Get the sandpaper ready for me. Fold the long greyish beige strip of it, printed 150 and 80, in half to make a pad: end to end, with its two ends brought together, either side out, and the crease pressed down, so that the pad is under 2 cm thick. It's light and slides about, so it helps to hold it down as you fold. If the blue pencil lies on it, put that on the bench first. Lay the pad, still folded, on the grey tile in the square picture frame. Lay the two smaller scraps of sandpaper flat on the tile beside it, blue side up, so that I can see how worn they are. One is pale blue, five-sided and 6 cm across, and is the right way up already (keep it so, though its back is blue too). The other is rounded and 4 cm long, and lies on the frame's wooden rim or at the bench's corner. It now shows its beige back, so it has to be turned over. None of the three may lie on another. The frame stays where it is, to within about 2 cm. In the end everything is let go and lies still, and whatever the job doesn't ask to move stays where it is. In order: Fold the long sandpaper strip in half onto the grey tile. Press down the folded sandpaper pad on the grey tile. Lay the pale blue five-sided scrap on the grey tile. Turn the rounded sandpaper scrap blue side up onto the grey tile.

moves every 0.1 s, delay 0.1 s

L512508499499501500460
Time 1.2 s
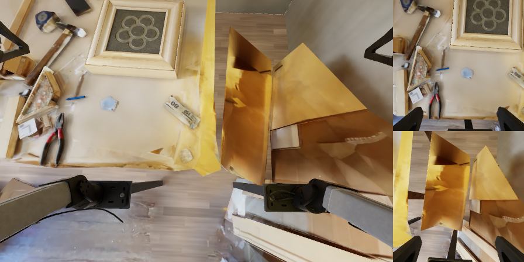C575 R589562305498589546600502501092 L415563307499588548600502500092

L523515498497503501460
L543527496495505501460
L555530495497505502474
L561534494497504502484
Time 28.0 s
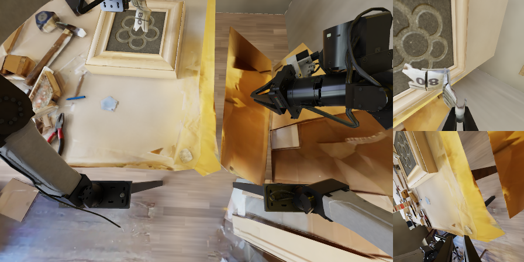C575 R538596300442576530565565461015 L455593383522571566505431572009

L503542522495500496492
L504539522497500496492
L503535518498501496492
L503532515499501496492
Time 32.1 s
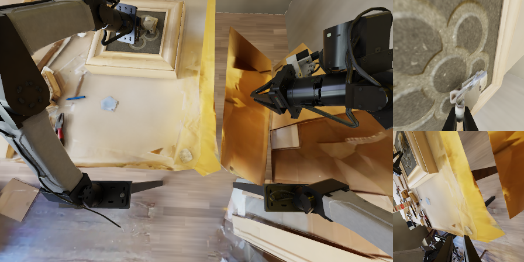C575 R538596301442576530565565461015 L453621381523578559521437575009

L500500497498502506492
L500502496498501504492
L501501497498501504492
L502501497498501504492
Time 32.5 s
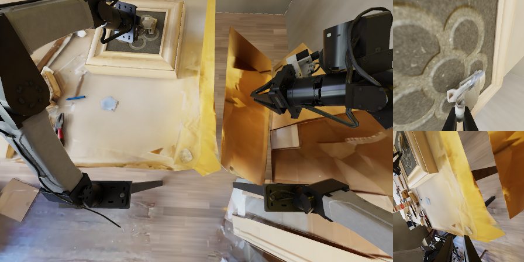C575 R538596301442576530565565461015 L453621380522578558523438575009

L502500498498501503492
hold
hold
L499503500
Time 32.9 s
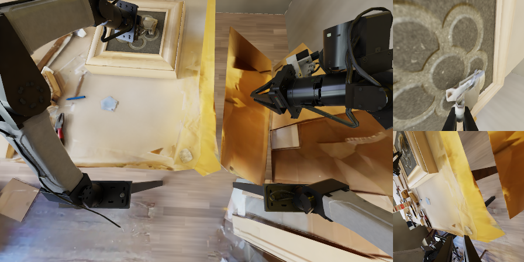C575 R538596301442576530565565461015 L453620380520580557526440575009

L499503500
L500502501
hold
hold
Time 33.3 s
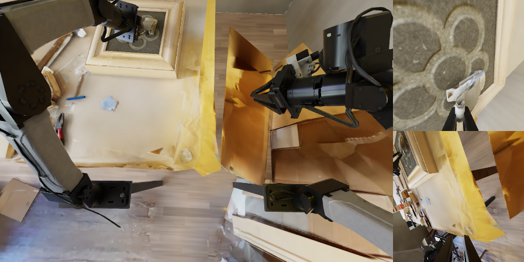C575 R538596301442576530565565461015 L453621380520580556526440576009

hold
hold
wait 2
L500501500501500500518
L500502499501500500518
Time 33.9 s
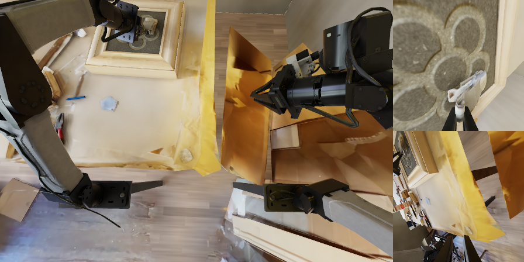C575 R538596301442576530565565461015 L453621380520580556526440576010

L500501499501500500514
L500502499
L498496492
L496490485
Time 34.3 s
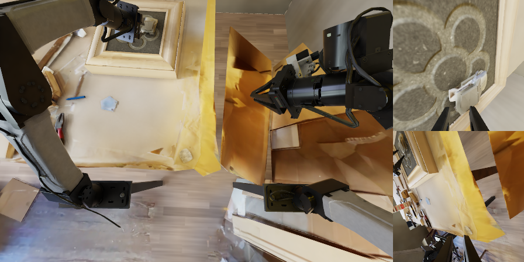C575 R538596301442576530565565461015 L453621380520580556526440576025

L496484482502505504500
L496471483505511509500
L499459491509518514500
L501459493510523518500
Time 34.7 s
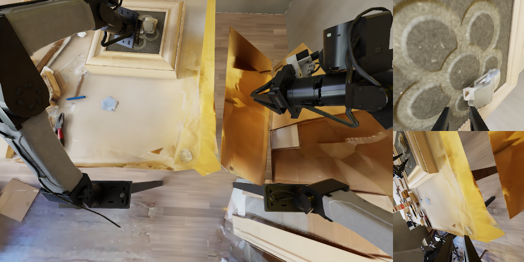C575 R538596301442576530565565461015 L453623376519582554533443575025

L502465495509526521500
L504467497509528523500
L504466499509528523500
L503469499509529524500
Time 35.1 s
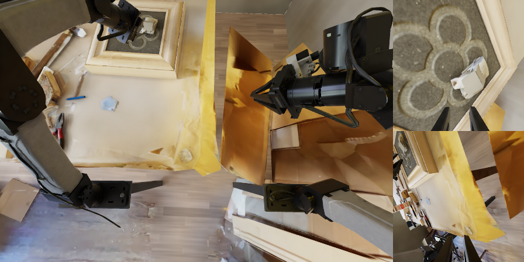C575 R538596301442576530565565461015 L454617376517582554560448561025

L503474500509529524494
L503481502508529525494
L503486504507528525500
L504490506507528525500
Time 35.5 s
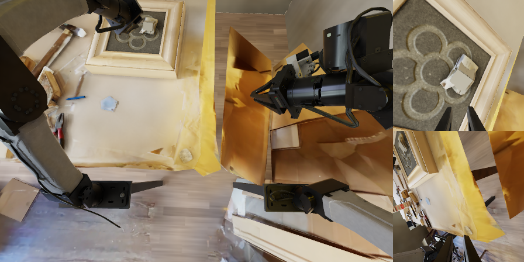C575 R538596301442576530565565461015 L455611377515581556584460536020

L503498506506528525500
L503504505504528526500
L502504505504527525500
L503501506505526523500
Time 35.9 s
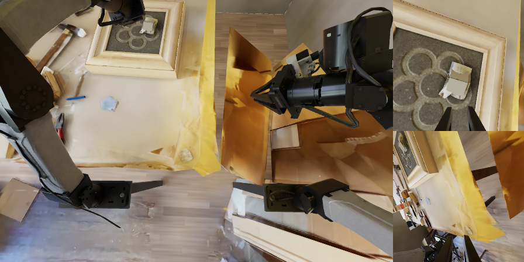C575 R538596301442576530565565461015 L456610380511581558598482506020

L503499504504522519500
L502499504504518516500
L502499502502512511500
L501500500501507507500
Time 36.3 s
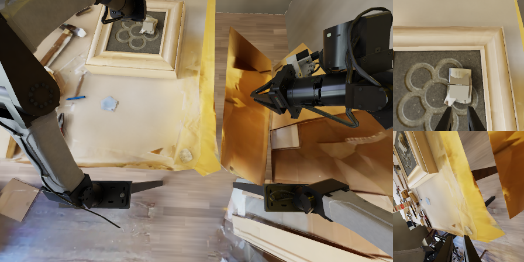C575 R538596301442576530565565461015 L457610381510580559599498487020

L501500500501504504500
hold
hold
hold
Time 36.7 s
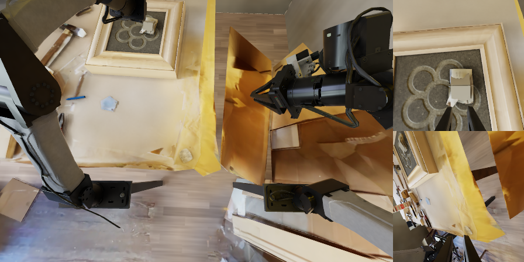C575 R538596301442576530565565461015 L457610381509580559599501484020

hold
hold
hold
hold
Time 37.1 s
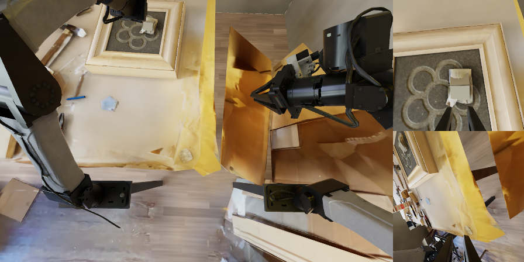C575 R538596301442576530565565461015 L457610381509580559599501483020

hold
L502505509
L504510518499500499500
L506516528
L506520530497500500500
L504523519497500500500
L501524511497500500500
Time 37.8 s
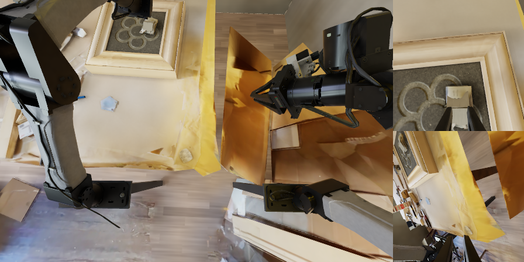C575 R538596301442576530565565461015 L460616392510579560598501483020

L499525501496500500500
L499524501
L499523501
L499523500
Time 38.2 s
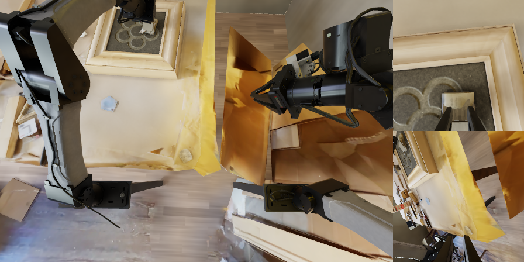C575 R538596301442576530565565461015 L460622391509582557598501483020

L499523500
L499521501
L499515501
L499515498
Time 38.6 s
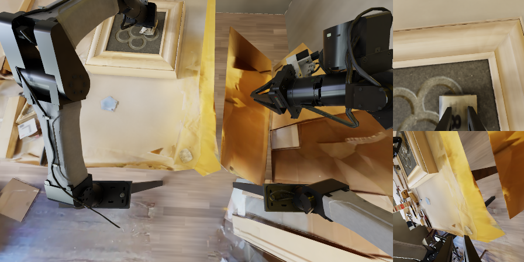C575 R538596301442576530565565461015 L460626392509581559598501483020

L498515496
L498514495
L498514494
L498514494497499500500
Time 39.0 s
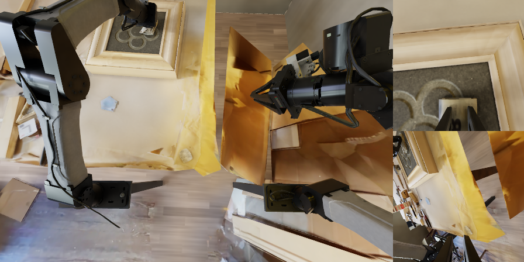C575 R538596301442576530565565461015 L460626392510580560598501483020

L497514494497499500500
L498514494497500500500
L497514493496500500500
L497514493496500500500
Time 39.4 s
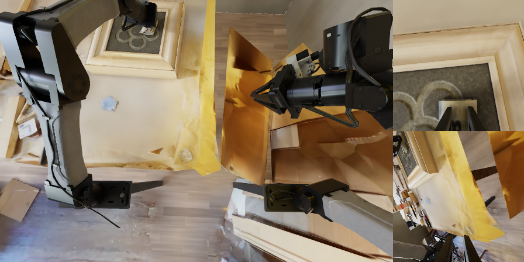C575 R538596301442576530565565461015 L460626393510579561598501483020

L497514492496500500500
L497514492496500500500
L497514492496500500500
L497514492496500500500
L497514492496500500500
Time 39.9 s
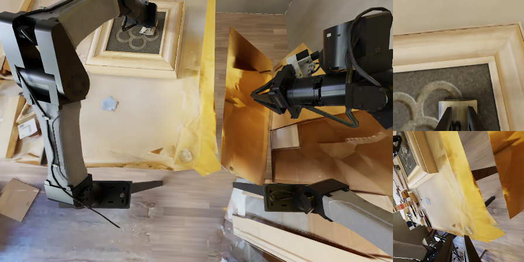C575 R538596301442576530565565461015 L460626393510579561598501483020

L497502492495500500500
L497490491495500500500
L495474488495500500500
L495460485495500500500
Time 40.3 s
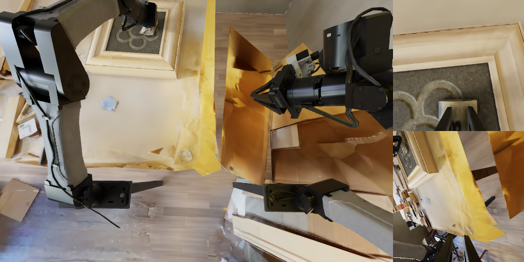C575 R538596301442576530565565461015 L460626392509580560598501483020

L488459470496500500508
L481461453496501500508
L473470434495501500505
L471474429497502499500
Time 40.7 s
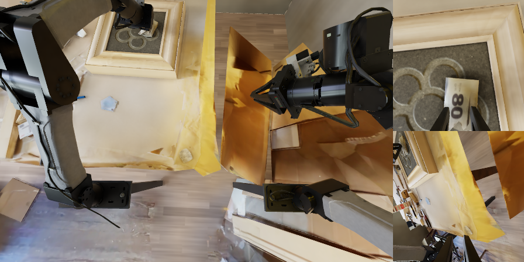C575 R538596301442576530565565461015 L456622378507586550598503482027

L468481430498502499500
L467485434500502498500
L469487435500502498500
L471488435500503497500
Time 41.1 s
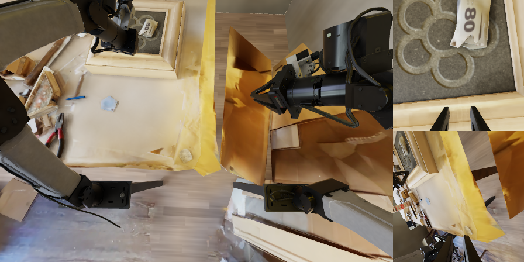C575 R538596301442576530565565461015 L445622351504591542598504481027

L472489434500504497500
L472491433500504497500
L473495433499503497500
L475498434498503497500
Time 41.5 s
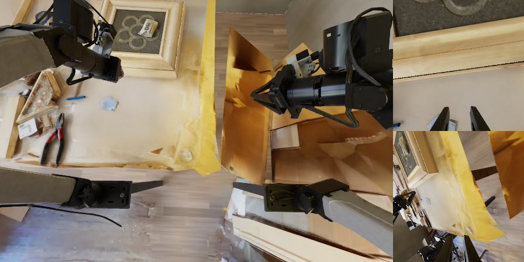C575 R538596301442576530565565461015 L435622327505592538598504479027

L482509447498503497500
L487521457497503497500
L495526474497503497500
L499524489500502497500
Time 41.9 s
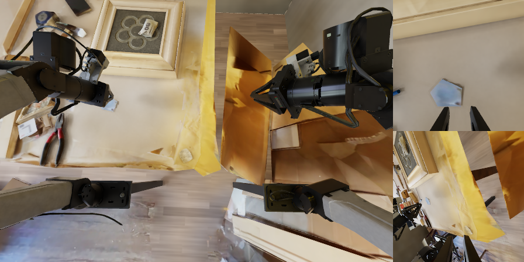C575 R538596301442576530565565461015 L430629311504595532597503477027

L502509502504501496500
L502503506505501496500
L502500504503500496500
L502500501502500496500
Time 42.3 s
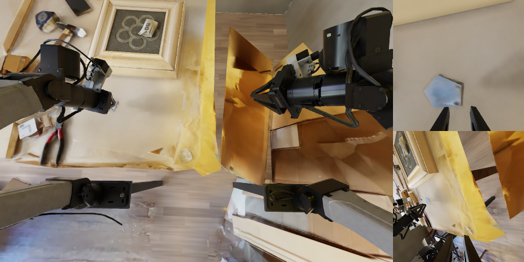C575 R538596301442576530565565461015 L430631312505594534597504475027

L502501499501500496500
L502501498500500496500
L501501498500500497500
hold
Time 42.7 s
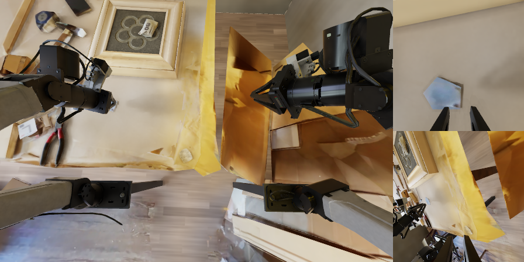C575 R538596301442576530565565461015 L430632312507593535597502475027

hold
hold
hold
hold
